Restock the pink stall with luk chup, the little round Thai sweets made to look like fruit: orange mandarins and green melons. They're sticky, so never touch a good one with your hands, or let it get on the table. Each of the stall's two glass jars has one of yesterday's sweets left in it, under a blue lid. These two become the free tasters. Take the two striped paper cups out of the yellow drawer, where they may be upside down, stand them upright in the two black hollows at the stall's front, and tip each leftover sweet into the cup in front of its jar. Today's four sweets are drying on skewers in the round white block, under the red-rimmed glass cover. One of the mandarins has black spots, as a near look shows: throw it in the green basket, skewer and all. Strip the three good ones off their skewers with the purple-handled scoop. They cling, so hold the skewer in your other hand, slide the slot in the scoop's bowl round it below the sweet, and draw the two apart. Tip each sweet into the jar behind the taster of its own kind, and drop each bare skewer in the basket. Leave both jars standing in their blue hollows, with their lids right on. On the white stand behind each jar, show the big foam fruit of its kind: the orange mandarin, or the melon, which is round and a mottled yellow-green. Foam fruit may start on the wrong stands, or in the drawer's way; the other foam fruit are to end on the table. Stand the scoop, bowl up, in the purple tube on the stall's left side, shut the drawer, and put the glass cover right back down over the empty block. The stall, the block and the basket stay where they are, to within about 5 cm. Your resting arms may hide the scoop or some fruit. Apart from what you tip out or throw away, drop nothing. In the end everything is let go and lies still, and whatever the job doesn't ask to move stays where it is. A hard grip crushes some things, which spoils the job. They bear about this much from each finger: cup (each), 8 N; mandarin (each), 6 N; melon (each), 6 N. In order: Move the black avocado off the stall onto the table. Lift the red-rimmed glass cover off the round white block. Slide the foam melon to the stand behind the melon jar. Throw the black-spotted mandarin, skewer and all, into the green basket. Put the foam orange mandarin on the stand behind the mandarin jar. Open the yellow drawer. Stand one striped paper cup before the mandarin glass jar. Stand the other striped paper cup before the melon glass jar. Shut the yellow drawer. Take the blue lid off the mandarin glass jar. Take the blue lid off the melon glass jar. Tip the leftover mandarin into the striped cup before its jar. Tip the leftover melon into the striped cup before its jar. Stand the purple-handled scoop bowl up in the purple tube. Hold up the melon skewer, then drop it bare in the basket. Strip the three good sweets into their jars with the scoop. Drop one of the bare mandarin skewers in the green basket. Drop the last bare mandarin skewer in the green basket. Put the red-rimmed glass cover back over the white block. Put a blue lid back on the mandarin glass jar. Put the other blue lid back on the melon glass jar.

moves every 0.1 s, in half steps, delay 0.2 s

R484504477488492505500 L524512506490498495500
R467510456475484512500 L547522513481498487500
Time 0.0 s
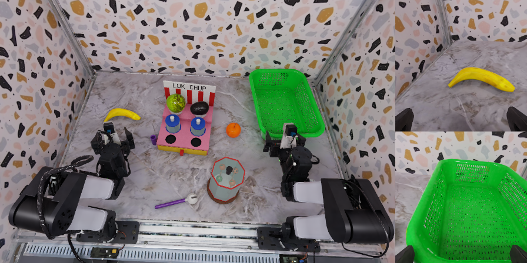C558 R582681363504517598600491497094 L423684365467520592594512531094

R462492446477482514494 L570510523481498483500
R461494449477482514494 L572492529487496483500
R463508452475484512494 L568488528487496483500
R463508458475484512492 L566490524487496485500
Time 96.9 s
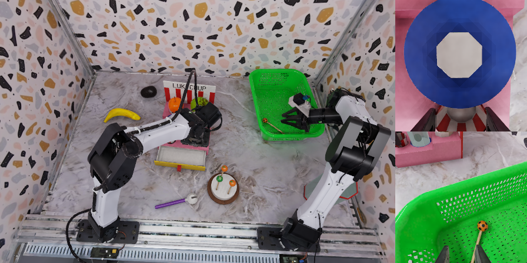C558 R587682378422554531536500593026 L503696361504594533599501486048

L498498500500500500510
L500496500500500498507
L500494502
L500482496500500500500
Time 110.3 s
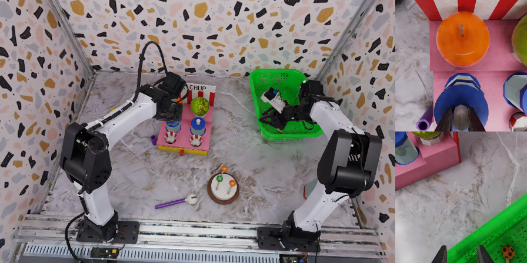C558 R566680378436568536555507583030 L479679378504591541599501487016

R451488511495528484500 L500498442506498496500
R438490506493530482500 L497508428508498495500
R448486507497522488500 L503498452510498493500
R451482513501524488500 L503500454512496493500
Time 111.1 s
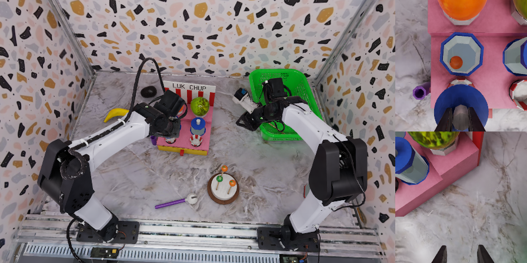C558 R544681374451581534567509574030 L477681363505590543599501488016

R445480524503526488505 L501520450509496491500
R433492516497528484500 L498532436508498493500
R445504510495522486500 L505520454508498493500
R449510511495522486500 L503524462508498493500
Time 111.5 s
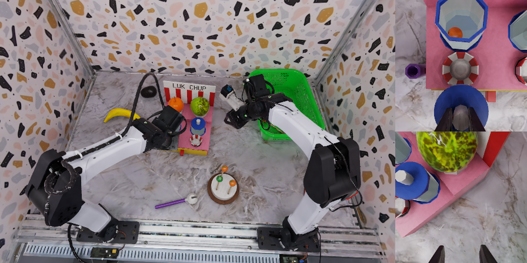C558 R530677374459584537573505569035 L476687352505590543599500488016

R447508514495524486500 L504532464510498493500
R433502516497524486500 L501548452508500493500
R443500512499520490500 L503536462508500493500
R451500513501514492500 L505526480508500493500
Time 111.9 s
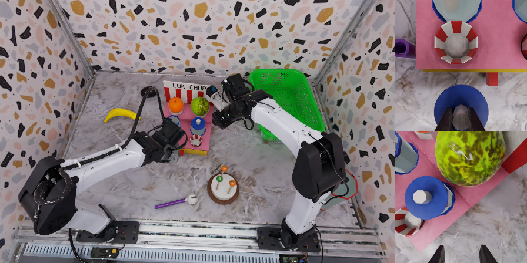C558 R521678373467588535577503564035 L476692346506590543599500488016

R461500519504512494500 L505518492510500493500
R458498527506510496500 L501520492508500495500
R459498523506506498500 L501522488506500498500
R461498517506504498500 L501518490
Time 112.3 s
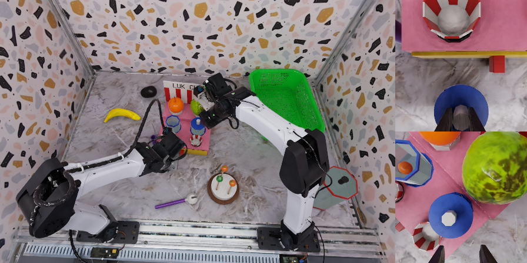C558 R510678373472590534579502561035 L476699340506590543599499486016

R471498516506504500500 L501516492
R481498519506506500500 L497518490502500500500
R489500519506506500500 L495520490
R491498521508504499500 L493524488500500504500
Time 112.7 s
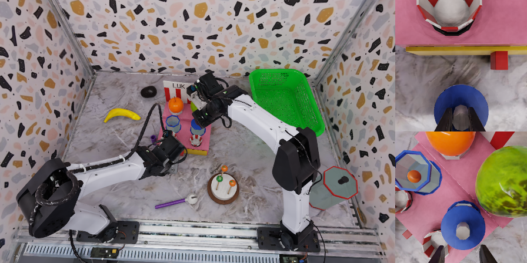C558 R505678373472590533579502562035 L476701340507589544599499486016

R491500519508504499500 L491528485
R491498519508504499500 L489528485498502504500
R491498519508504499500 L491524487
R491498519508504499500 L493516490
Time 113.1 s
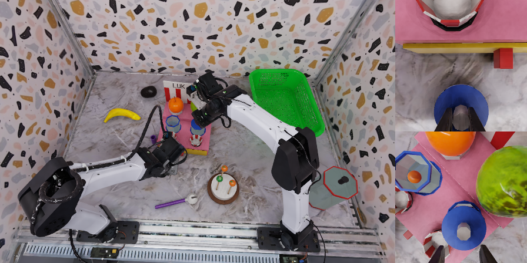C558 R505678373472590533579502561035 L475703339506590544599500486016

R493496514506502502500 L497512490
R495496510 L495512490
R496496506 L495512490
R498496504 L495512490
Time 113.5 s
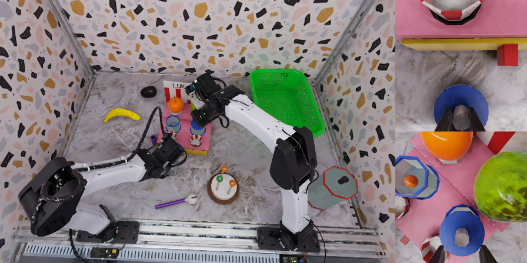C558 R504678374474590535580500560035 L475704339506590544599500486016

L495508492
L500502496
hold
hold
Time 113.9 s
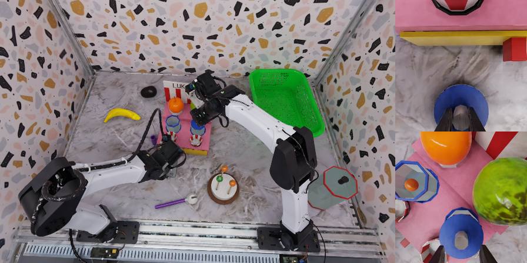C558 R504678375473589537580500560035 L474706338506590543599500486016

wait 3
R496512502502500500500
R494520504
R492526507504500500500
R494534502
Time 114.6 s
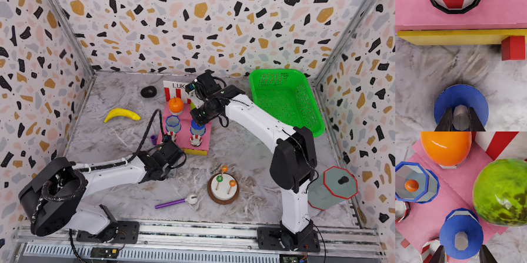C558 R504677376473589537580500560035 L474706338506590543599500486016

R498536498
R500534494
R503532492496500496500
R503530490496500496500
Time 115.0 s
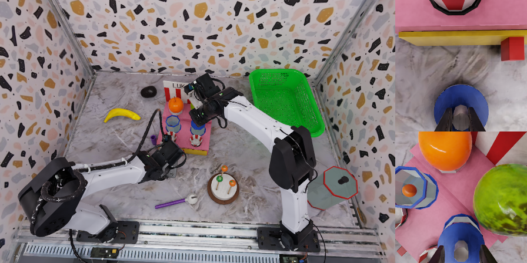C558 R503679377472588539580499560035 L474706338506590543599500486016

R503524492
R503522492
R503520492
R503518492
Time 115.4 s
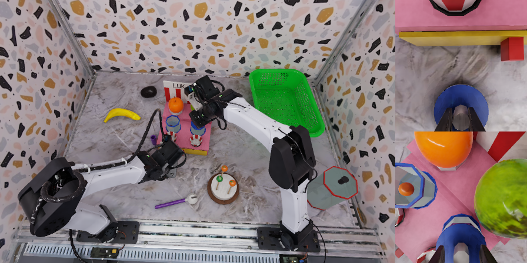C558 R503682377472588538580499560035 L474706338506590544599500486016

R503518492496500496494
R503518492496500496494
R503516492498500496488
R503512492498500498488
